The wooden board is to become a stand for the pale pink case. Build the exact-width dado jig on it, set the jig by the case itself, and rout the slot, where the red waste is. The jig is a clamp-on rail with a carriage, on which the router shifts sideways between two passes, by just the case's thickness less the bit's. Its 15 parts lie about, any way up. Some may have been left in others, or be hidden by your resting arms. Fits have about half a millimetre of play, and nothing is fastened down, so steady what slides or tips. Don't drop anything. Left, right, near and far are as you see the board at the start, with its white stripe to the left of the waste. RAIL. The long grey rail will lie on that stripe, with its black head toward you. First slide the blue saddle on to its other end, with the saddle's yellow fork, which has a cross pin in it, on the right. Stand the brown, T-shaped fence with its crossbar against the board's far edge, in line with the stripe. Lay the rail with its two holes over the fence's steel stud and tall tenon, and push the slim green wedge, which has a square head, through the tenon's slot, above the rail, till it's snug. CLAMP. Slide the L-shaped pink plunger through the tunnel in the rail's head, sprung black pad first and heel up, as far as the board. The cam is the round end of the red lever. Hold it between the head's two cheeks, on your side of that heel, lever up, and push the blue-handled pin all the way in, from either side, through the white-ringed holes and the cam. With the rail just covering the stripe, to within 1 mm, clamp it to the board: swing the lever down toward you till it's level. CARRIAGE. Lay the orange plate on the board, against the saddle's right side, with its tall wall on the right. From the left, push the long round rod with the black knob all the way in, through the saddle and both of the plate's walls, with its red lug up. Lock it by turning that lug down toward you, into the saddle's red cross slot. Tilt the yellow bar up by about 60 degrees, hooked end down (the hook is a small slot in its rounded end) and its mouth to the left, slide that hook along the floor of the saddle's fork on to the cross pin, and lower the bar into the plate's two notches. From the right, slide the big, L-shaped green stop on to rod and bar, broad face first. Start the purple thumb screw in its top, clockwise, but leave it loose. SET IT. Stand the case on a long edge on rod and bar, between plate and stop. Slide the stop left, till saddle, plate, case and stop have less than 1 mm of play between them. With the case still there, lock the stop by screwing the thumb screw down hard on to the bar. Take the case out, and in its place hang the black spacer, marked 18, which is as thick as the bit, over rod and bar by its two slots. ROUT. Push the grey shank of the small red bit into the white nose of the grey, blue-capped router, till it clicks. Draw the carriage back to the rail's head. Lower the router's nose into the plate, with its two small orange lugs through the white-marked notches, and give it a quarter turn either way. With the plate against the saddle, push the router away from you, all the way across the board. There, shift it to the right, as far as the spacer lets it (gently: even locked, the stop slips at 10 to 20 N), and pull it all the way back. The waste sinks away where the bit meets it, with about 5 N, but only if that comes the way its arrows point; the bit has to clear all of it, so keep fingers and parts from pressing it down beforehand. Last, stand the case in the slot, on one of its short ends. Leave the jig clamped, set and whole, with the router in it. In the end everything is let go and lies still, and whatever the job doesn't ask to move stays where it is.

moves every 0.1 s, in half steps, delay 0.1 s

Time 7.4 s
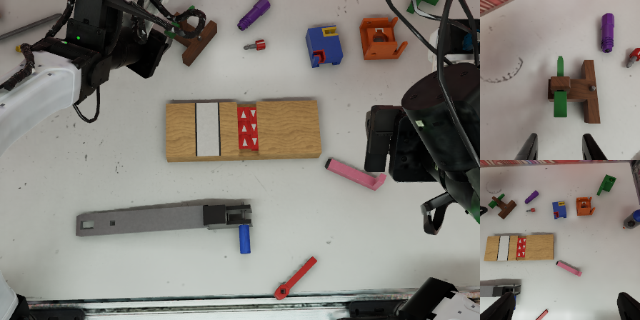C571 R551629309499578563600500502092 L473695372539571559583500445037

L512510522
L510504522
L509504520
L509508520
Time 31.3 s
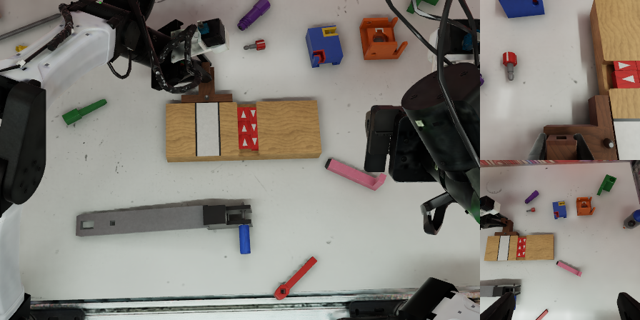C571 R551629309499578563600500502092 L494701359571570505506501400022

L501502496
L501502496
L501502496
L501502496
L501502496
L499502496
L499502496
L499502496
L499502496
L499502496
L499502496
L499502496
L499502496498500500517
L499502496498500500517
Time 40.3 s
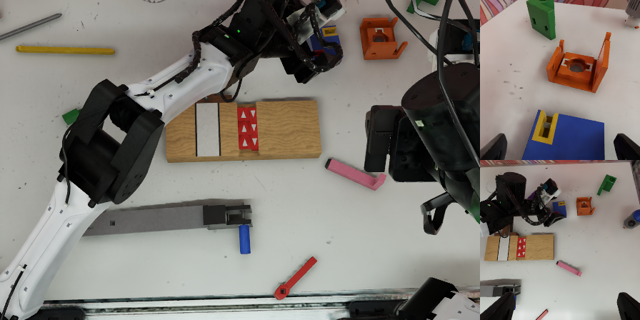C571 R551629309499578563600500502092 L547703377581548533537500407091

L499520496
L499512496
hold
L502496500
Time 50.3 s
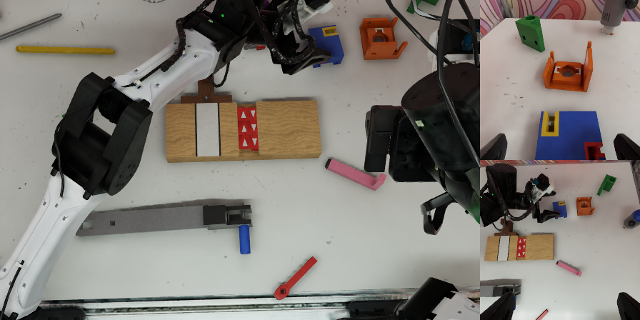C571 R551629309499578563600500502092 L544698378589541520522502402091

L523560484491504506500
L519556483491502506500
L513554485491502506500
L509550487491502506500
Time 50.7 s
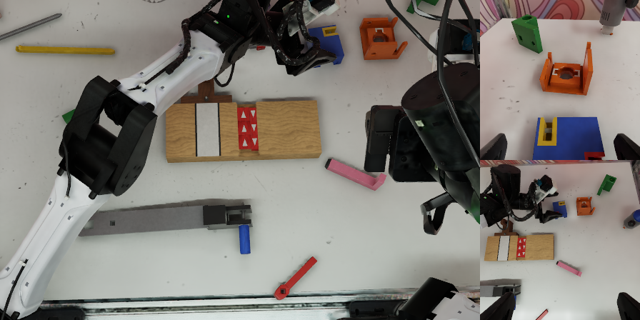C571 R551629309499578563600500502092 L547700377589541519520502402091

L506550490491500506500
L506550490491500506500
L504550491491500506500
L504546491493500504500
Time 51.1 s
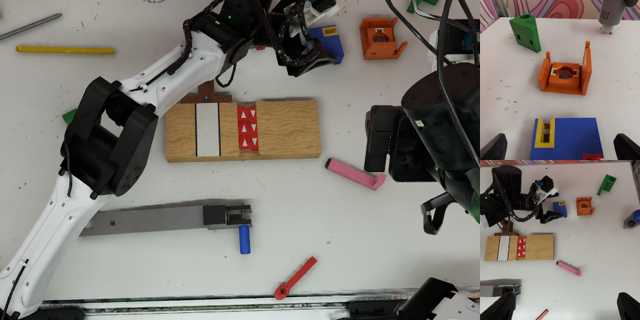C571 R551629309499578563600500502092 L547701377589542519520501402091

L502530493495500503500
L503510497
hold
L500494502
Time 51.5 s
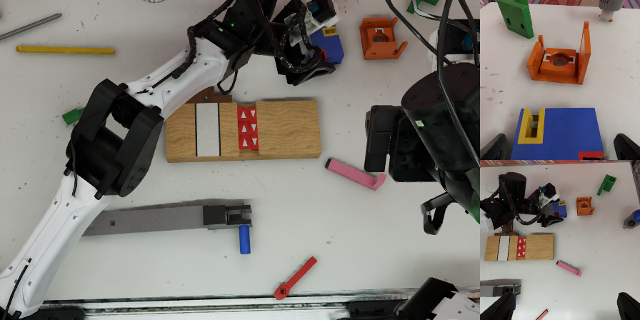C571 R551629309499578563600500502092 L548707376588544517519498402091

L499494504
L499494504
L499494504
L499494502
L500494502
L500494502
L500496502
L500494502
L500494500502500500460
L500494500502500500460
L500494500502500500460
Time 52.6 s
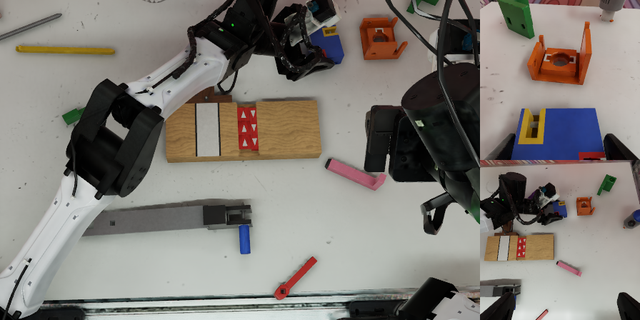C571 R551629309499578563600500502092 L548707376588544517520498402069

L500496500500500500460
L500496500500500500460
L500496500500500500460
L500496500
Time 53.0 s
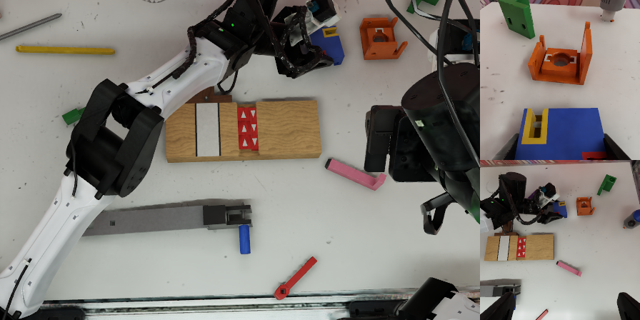C571 R551629309499578563600500502092 L548707376588544517520499402064

L500496500
L500496500
L500496500
L500496500
L500496500
L500496500
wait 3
L500496500
hold
hold
R483522496495484495460 L497490497
R465544492489470490460 L494482493
R443572487484450485478 L485474491
R426582483482436484500 L479466491
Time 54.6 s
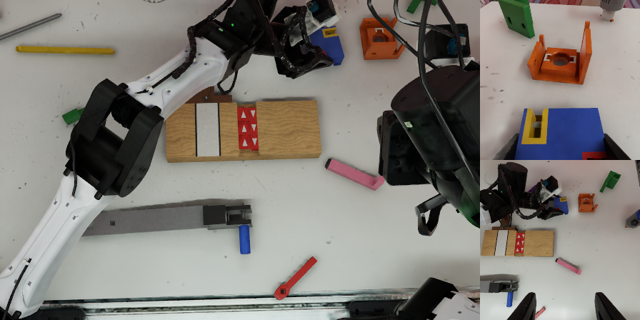C571 R549634308498580560600496508053 L547707375588545517520498402064

R410594479482422484500 L463460501
R400600477480412484500 L453454511506500499490
R391608475480402486500 L425444529508500498490
R385612475481398490500 L405438540510502500490
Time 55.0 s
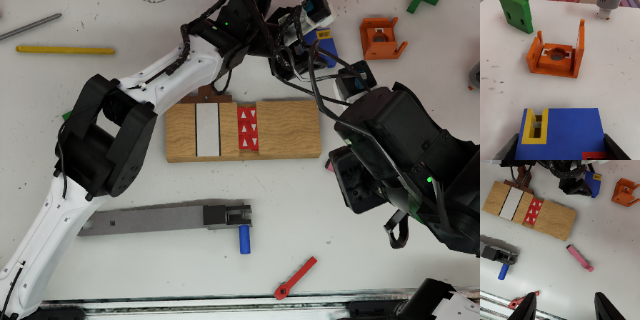C571 R540649305490587548592489538052 L544705374587547516521496402064

R379616476482394494500 L381430546510504500490
R376618475483392498500 L371426544508508500490
R374614475486390503500 L365426537506510499490
R374614471488390509500 L364428533506512499490
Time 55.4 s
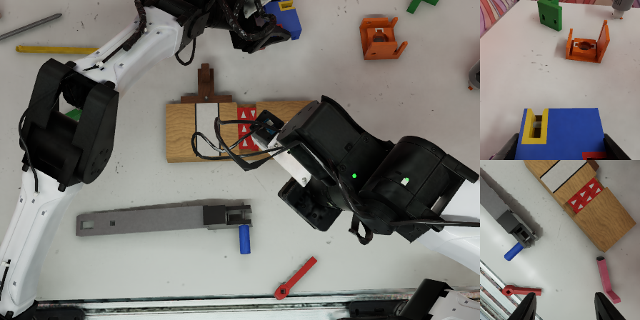C571 R523672301479594526558491581052 L524696384585548521525499403064

R373612469489390515500 L367424530507512496490
R373612469488390519500 L371414530509512494490
R406570476493420520500 L373410527508512492490
R438530482497448519500 L373410527508512490490
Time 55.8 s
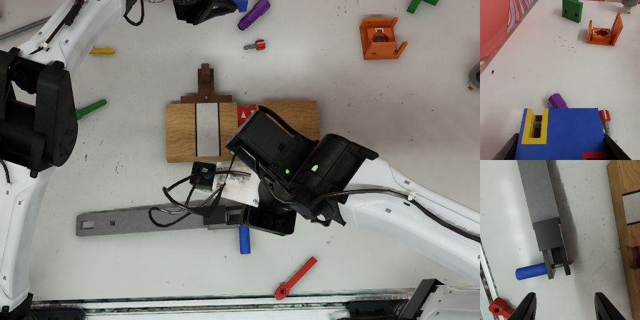C571 R509690298472596507518498598052 L503690392584549522526499403064

R467498483500472516500 L419442507504514491490
R480492484499482513500 L462500489494514493490
R488496484496488507500 L500556473483514498490
R492496483495490505500 L521572470481514498490
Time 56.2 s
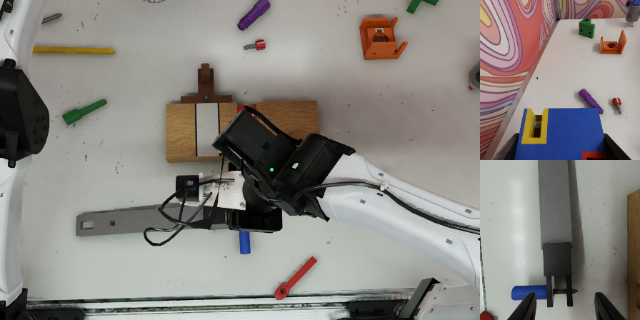C571 R502694297466594501499499600052 L484670399586543528527509404064

R496498484495494503500 L521558478487512497490
R499498488 L513544485491510496490
R501500494 L506536492493506496490
L503526495495504497490
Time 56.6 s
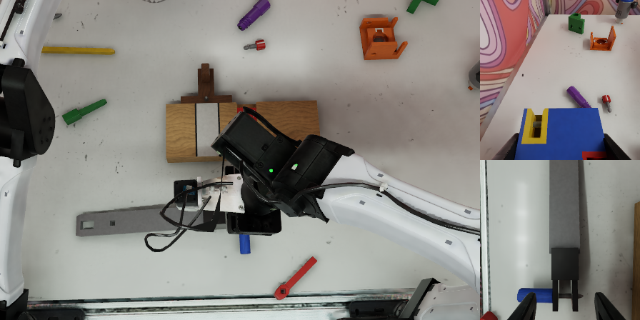C571 R501694295464593498496501600052 L487675396587544522522504403064

L501512498
hold
L501492504
L499492504
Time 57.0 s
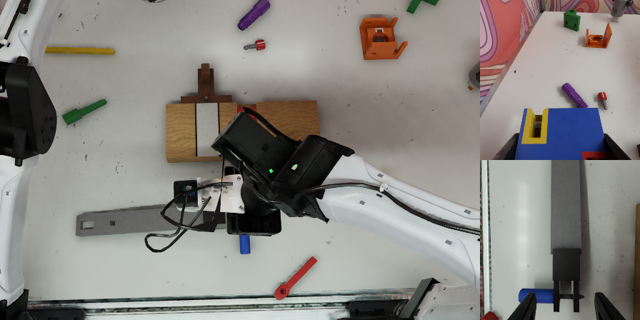C571 R501694295464593497495501600052 L487679395588544519521500402064

L499494504
L499494502
L500496502
L500496502
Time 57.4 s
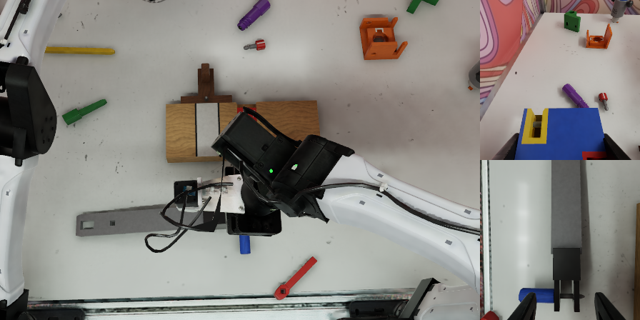C571 R501694295464593497495501600052 L487678395588544519521501402064

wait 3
R492514502
R484526502
R478538501502500500500
R474544504
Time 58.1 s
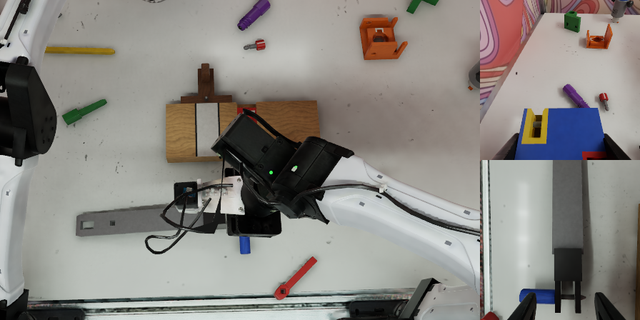C571 R501694294464593497495501600052 L487678395588544519521502402064

R475546508
R482534511
R484530510
R485528508
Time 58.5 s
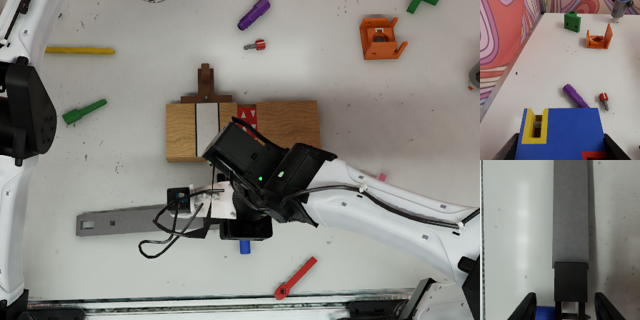C571 R498699294464593497494501600052 L487678395588544519521502402064

R485532508
R487534507
R487534507
R489534505
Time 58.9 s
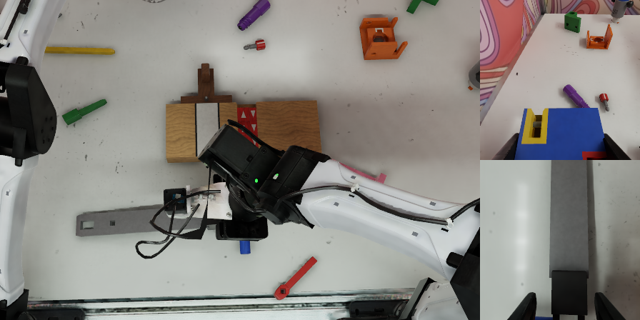C571 R497701294463593497494501600052 L487678396588544519521502402064

R491528506
R493522506
R495518505
R495518505
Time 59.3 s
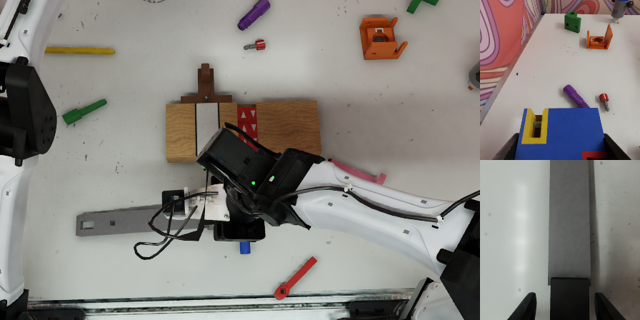C571 R496703294463593497494501600052 L487678396588544519521502402064

R497518505
R497518505
R499514504
R499508502
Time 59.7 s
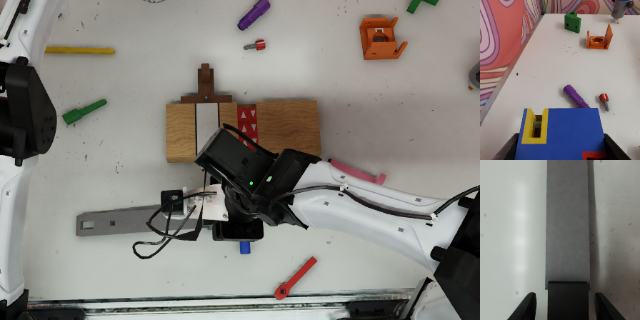C571 R496704295464593497495501600052 L487678396588544519521502402064

hold
hold
hold
hold
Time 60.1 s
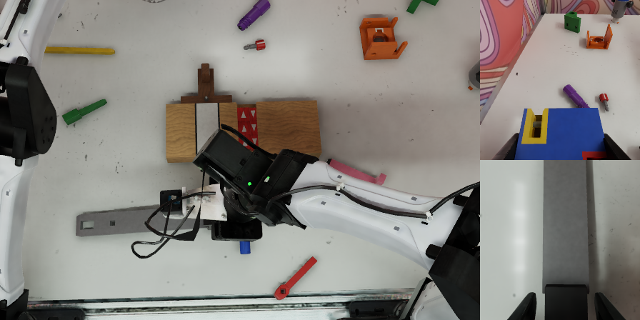C571 R496705295464593498495500600052 L487678396588544519521502402064

R500500500500500498460
R500500500500500498460
R500500500500500500467
R500498500500500500471
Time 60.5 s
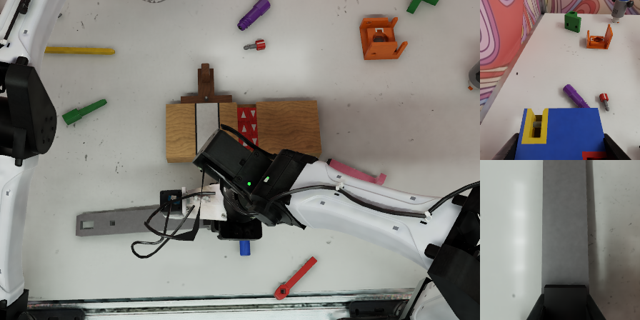C571 R496705295464593498495500600030 L487678396588544519521502402064

R500498500500500498471
R500498500500500498471
hold
hold
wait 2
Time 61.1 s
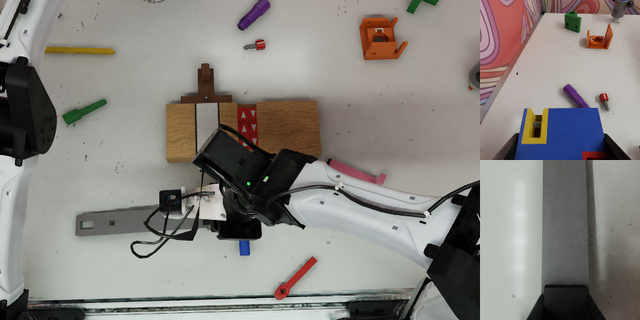C571 R495705295464593498495500600030 L487678396588544519521502402064

hold
hold
hold
R500486500
R500472500
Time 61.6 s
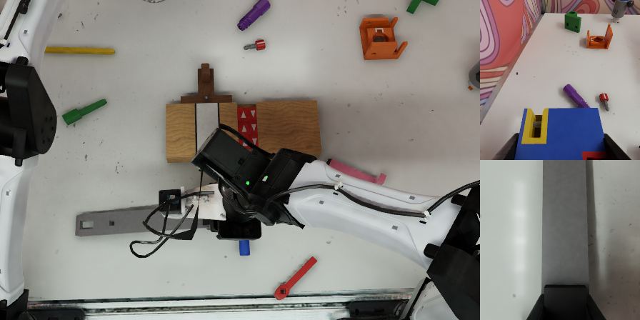C571 R495705295465594498495500600030 L487678396588544519521502402064

R503468514501516504490
R506468525502532508490
R506462540503554512490
R504456550506570515490
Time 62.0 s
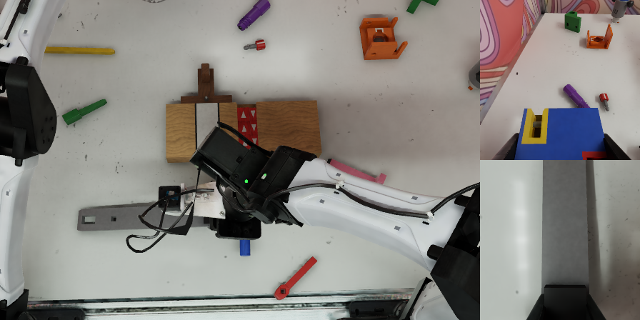C571 R496703296467594499502502600030 L487678396588544519521502402064

R502450559507586521490
R500446568510596524490
R498442577514606525490
R498438583517610527490
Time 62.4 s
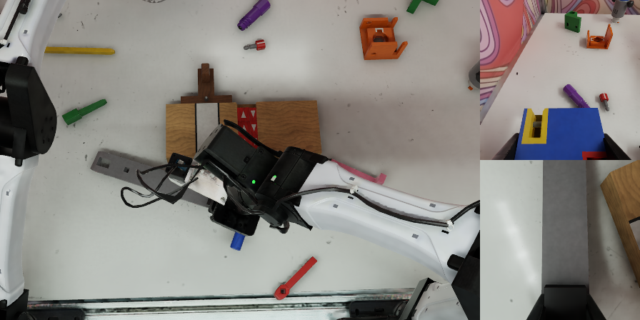C571 R499700302469594513540500592030 L487678396588544519521502402064

R497432587521614526490
R493424590525614527490
R489420591527614526490 L503500495
R499432589526616520490 L506500490
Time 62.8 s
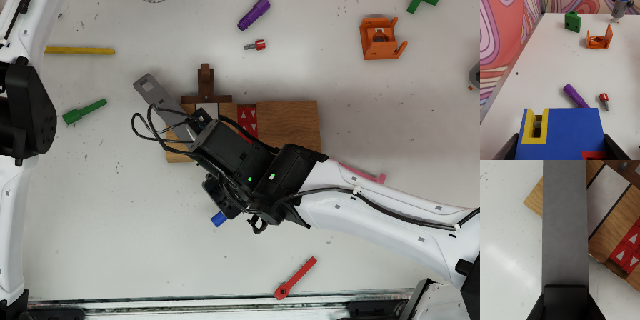C571 R500694312477591534581498559030 L487678396588544519521502402064

R508456566520586514490 L506502484
R512472542516556508490 L503490481
R514480523512530507490 L509466477508500498490
R505478519512516507490 L511446479514502497490
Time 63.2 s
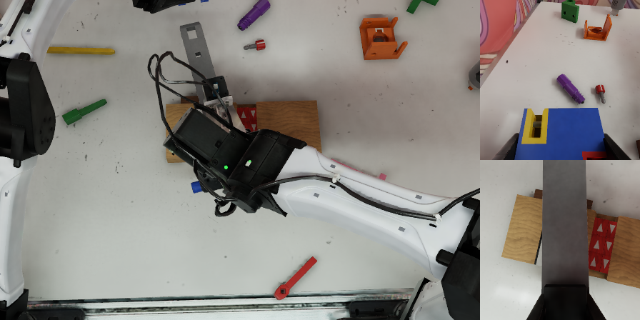C571 R501690320490588546597499525030 L487685393587546517521496402064

R497478521512510507490 L513444476514502497490
R495478520512506507490 L514452472514500497490
R492478518512504507490 L509464479510500498490
R492480516510502508490 L506468490508500498490
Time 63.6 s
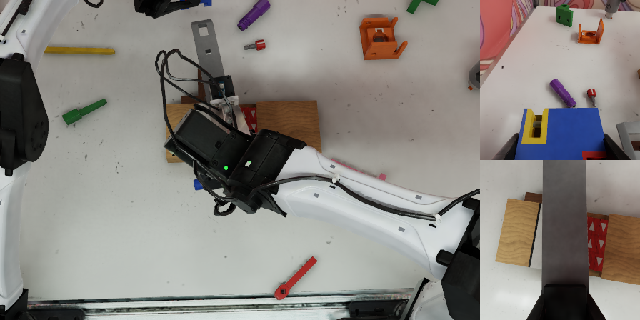C571 R502689320492587548598498520030 L489682389587546517520498402064

R493482512508502506490 L502468501510500498490
R494486508503500505490 L500470502508498498490
R497488503 L500470502508498498490
R499490502 L500470500508498498490
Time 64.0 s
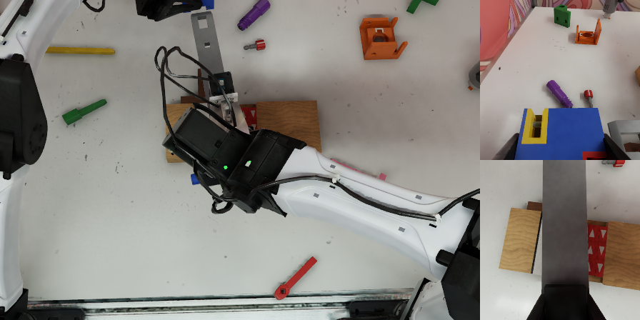C571 R501688322491586551598499519030 L489682388587545517520499402064

R498492500 L500472498506500499490
R498492499 L500478498
R498494499 L500488500
hold
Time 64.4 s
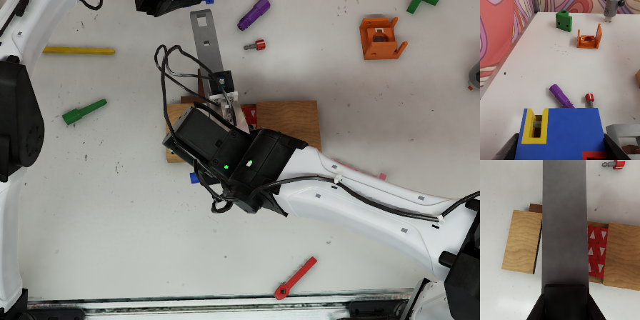C571 R501687322490585551598500519030 L489678388588544519520501402064

hold
R501502496
R499504496
R501504496
R501504498
R501504498
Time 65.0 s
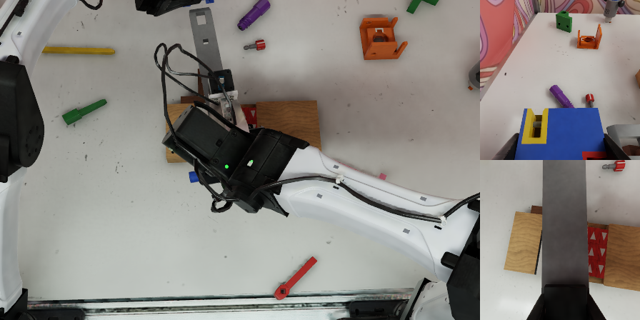C571 R500687322490585551598501519030 L489678388588544519520502402064

hold
L500506498
L500506498
L500506498
